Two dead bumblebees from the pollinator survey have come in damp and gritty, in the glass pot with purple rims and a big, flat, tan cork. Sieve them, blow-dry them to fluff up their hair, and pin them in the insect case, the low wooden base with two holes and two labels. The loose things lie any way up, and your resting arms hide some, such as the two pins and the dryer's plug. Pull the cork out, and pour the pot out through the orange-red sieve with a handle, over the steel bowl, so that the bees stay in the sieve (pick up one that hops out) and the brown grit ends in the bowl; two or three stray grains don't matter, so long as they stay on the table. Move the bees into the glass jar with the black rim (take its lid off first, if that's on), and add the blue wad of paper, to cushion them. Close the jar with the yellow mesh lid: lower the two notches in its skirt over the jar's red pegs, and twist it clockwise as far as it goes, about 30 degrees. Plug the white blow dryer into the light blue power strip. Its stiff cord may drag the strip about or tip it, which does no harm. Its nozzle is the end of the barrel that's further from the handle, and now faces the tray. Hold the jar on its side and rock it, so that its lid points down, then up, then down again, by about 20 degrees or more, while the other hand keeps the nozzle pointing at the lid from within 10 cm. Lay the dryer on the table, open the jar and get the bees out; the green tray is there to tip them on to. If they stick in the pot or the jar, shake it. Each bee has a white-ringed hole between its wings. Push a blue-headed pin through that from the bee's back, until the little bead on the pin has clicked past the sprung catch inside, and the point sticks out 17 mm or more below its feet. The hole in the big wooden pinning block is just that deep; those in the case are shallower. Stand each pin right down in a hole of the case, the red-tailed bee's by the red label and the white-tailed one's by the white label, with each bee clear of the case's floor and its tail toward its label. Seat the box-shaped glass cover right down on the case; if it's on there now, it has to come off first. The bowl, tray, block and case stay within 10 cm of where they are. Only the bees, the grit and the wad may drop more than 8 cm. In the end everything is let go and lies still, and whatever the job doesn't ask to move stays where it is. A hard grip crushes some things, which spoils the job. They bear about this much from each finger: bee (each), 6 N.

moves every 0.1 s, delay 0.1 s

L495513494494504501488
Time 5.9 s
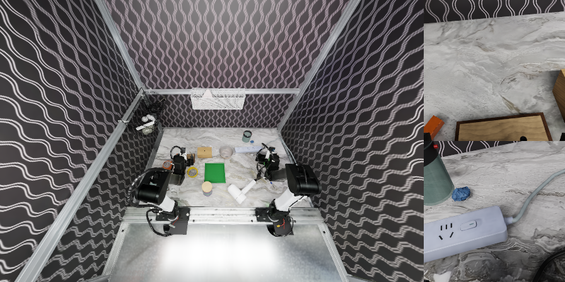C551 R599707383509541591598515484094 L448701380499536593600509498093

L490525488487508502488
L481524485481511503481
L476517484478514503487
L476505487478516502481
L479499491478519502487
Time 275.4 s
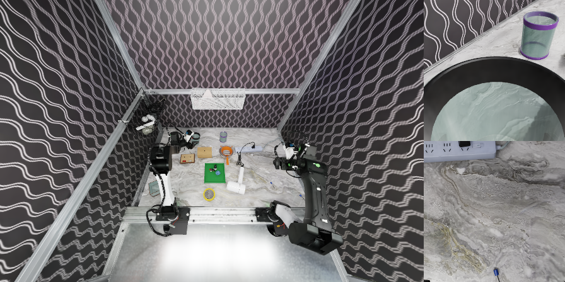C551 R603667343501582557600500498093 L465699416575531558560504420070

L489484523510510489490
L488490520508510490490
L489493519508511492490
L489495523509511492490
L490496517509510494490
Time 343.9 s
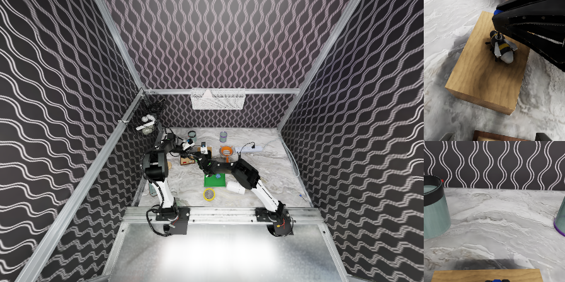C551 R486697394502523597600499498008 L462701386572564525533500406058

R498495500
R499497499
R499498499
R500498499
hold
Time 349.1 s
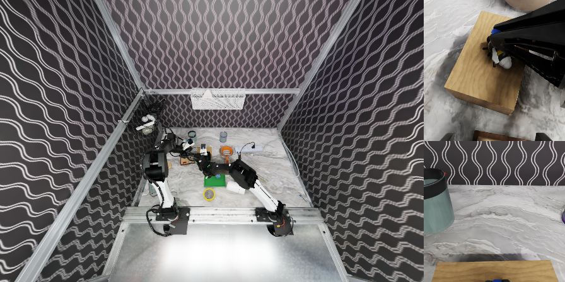C551 R484702394501522598600501499008 L462701386572564525533500406058

R501489500
R501486500
R501484501
R500481501
R500479501502501503493
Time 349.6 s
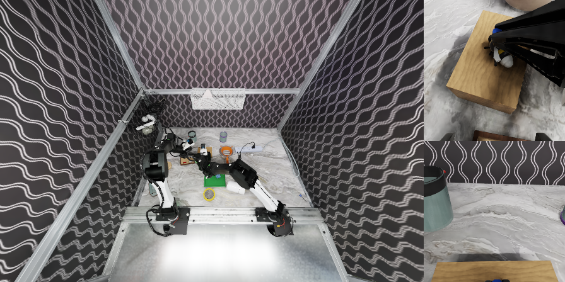C551 R485702394501523597600499499008 L462701386572564525533500406058

R499476501503501503493
R499473502503501504493
R499466502504501505493
R499459502504501505493
R499460502505501506493
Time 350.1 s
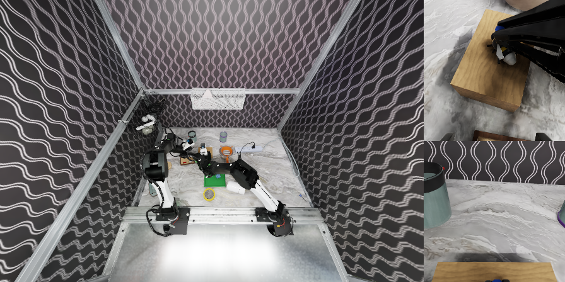C551 R485701393501526597600496500008 L462701386572564525533500406058

R498464503505502506493
R498470503505502506493
R497476503505502506493
R497475504505502507493
R496474504506502507493
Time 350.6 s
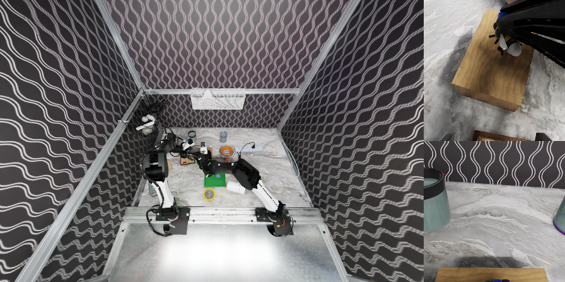C551 R486698393501526596600495500008 L462701386572564525533500406058

R496475504506501507493
R496477503505501507493
R497484502503500505493
R498491501502500503493
R499498500
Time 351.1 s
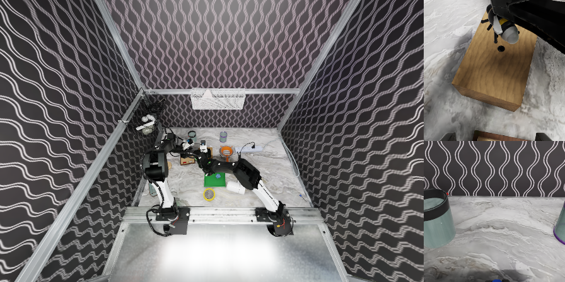C551 R485691394501522598600501498008 L462701386572564525533500406058

R500503500
R500505500
R500505499
R500505499
R500505499
R500505499
R500505499
R500504499
R500504500
R494498498499497498493
R488491497499494498493
R486490496499490498493
R485489495499486499493
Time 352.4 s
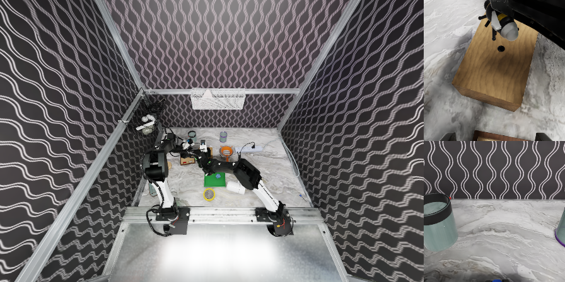C551 R484690394500521598600501500008 L462701386572564525533500406058

R486487495500484500493
R487487494501485501493
R489489496501489501493
R492491498501493501493
R495493499501496501493
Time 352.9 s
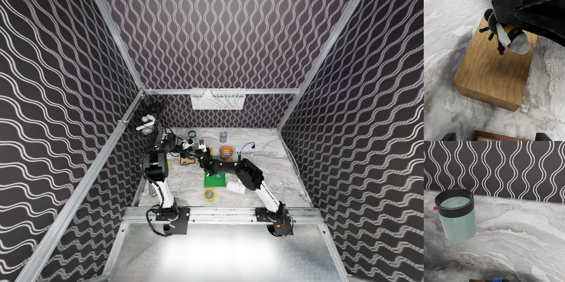C551 R480689392487523596599500514008 L462701386572564525533500406058

R497494500501497501493
R498494500
R499494500
R499494500
R500495500
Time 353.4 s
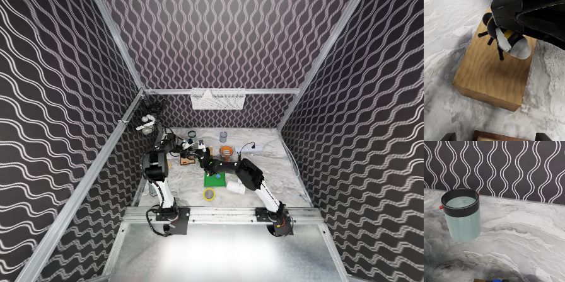C551 R479688392484523596599499517008 L462701386572564525533500406058

R500496500
hold
hold
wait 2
R492500498500496500493 L493503486
R483500495500491500493 L487506473499499500500
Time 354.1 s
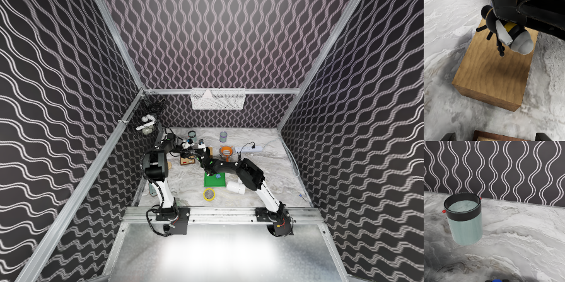C551 R479687392483522596598501518008 L462702385572564525533500406058

R476498492500487500493 L481507461498499500500
R477498492500488500493 L483499469
R476500491500486500493 L481496472500500499500
R475501491501484500493 L479499470497500498500
R474502490501482500493 L476503464493499498500
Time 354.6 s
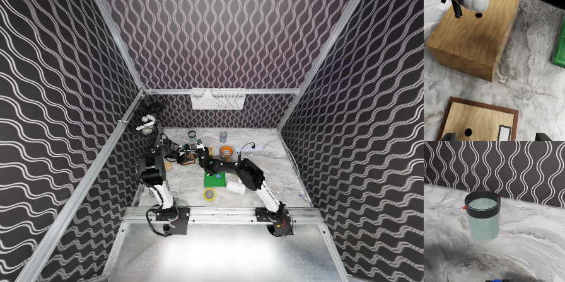C551 R474687391471522593595500530008 L455705375571566525535497407058

R470507486501479499493 L473504466488498496500
R466511484501476499493 L472502470484497494500
R464514482501473499493 L473502481481496492500
R464519482500472499493 L474504490477496491500
R468528485500472498493 L479505497476496489500
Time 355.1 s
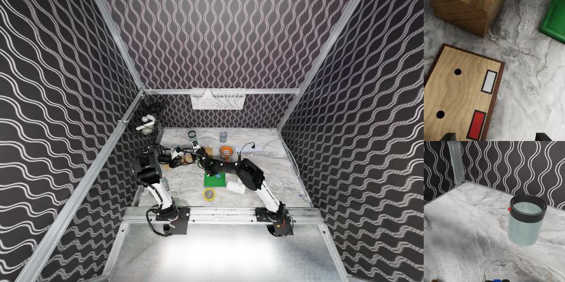C551 R463686386447521582584501554008 L442707368572566520541482411058

R471536488500472497493 L482503500475496487500
R478543492499477496493 L484503503477495487500
R484545494498483496493 L486503504479495487500
R488539495498488497493 L490502503481496488500
R489531495499491498493 L495499501484496489500
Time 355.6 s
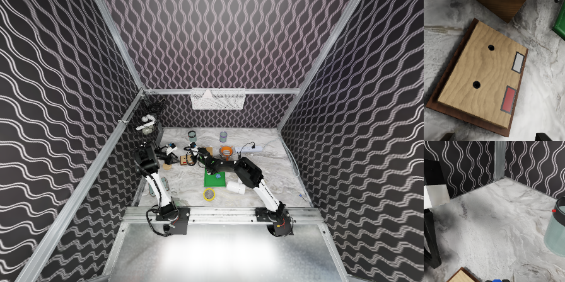C551 R457691384428521567568500573008 L432711374578562510543459420058

R492530497499494499493 L500496496488497491500
R494532498499496498493 L503494492491498493500
R496535500499498498493 L503494492493498494500
R497536500498498497493 L502495494494498495500
R497533500498499498493 L502496495495498495500
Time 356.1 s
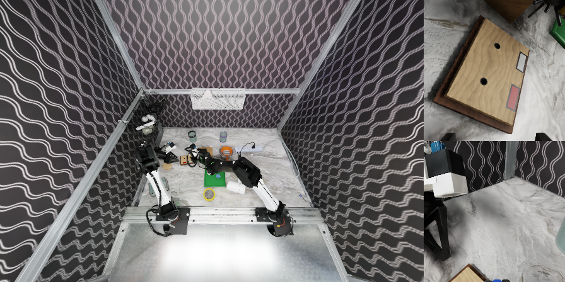C551 R455694383425520563564500577008 L431711375580559506542451424058

R498533500498499497493 L501497495496498495500
R498534500498499498493 L501498496496498496500
R498535499498499497493 L501499497497499497500
R499535499498499497493
R499532499498499497493
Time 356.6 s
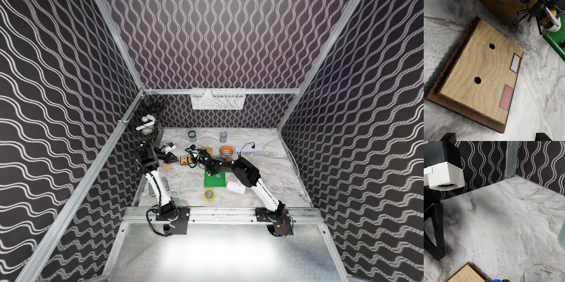C551 R455696383424519562564500577008 L432711374583556505541446427058

R499530499498499497493
R499529499498499497493
R499530499497499497493
R499530499497500496493
R499527499497500496493
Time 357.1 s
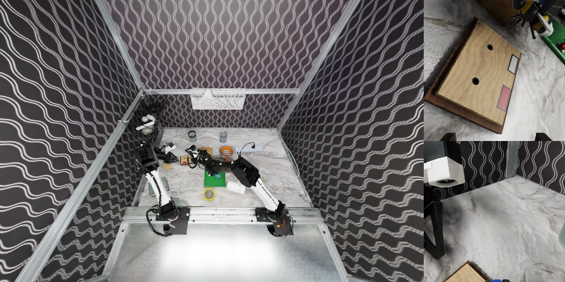C551 R455699383424519562563500577008 L432710373583556505541445427058

R500517499
R499504499
R499497500
R499497500
R499497500
R499497500
R499497500
R499496500
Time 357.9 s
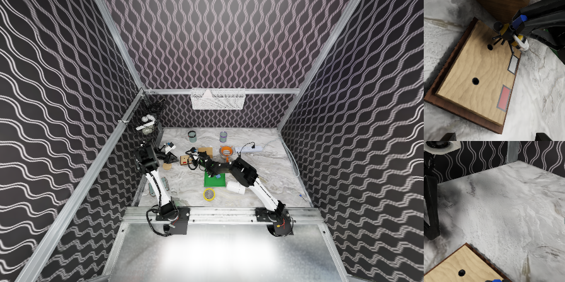C551 R455705383425524561563499578008 L432710373583556505541445427058

R499496500
R499496500
R499495501
R499495501
R498497499
R497500497
R498503497
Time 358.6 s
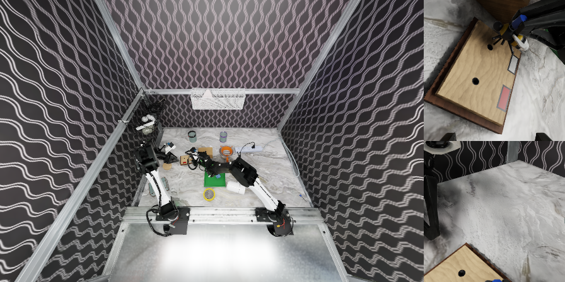C551 R455705383425524561563499578008 L432710373583556505541445427058

R499505498
R499507498
R499509498
R498510498
R498512499
R498514499
R498513499
R498513498
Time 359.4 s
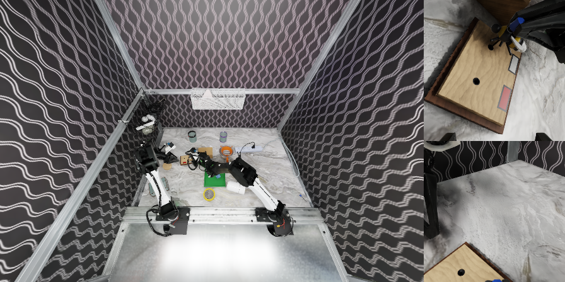C551 R455706383425523562563499578008 L432710374583556505541446427058

R499516498
R499515498
R500515498
R500513498499499499493
R500512498
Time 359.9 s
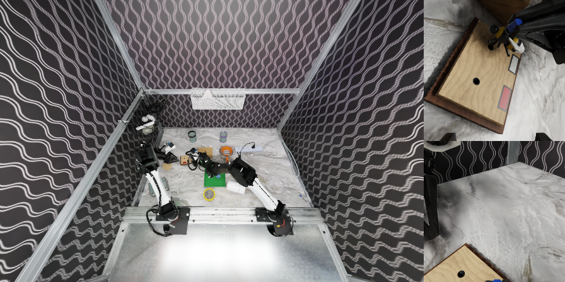C551 R455707383424521562563499578008 L432710374583556505541446427058

R500510498
R500509498500500500493
R500509499
R500509499
R500509499
R500510498
R500510498
R500509498
R500509498
R500509498
R501509498
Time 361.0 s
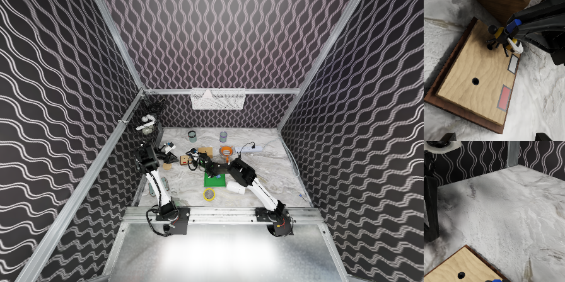C551 R455707384424519562563499578008 L432710374583556505541446427058

R501507498
R500502498
R500502498
R500502498
R500502498
R500502498
R500502498
R500502499
R500502498
R500502499
R501502499
R501501499499500499529
R501502499499500499529
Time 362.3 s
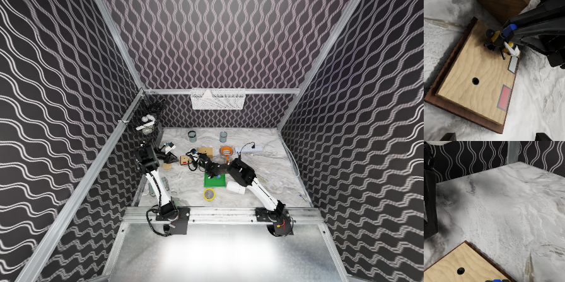C551 R455709383424521562563499578014 L432710374583556505541446427058

R501500500499500499522
R500494502
R500493503
R500493503
R500489503501500502500
R500485503502500503500
R500481503502500503500
R500477503503500503500
R506471498503500503500
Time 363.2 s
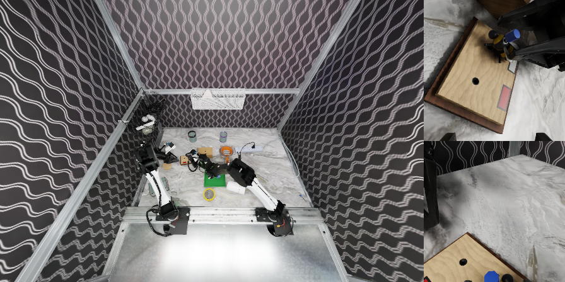C551 R455711382425524561563499578036 L432710374583556505541446427058

R512464493503500504500
R518459489503500505500
R518453488504500506500
R511457493505500507500
R503463499506500508500
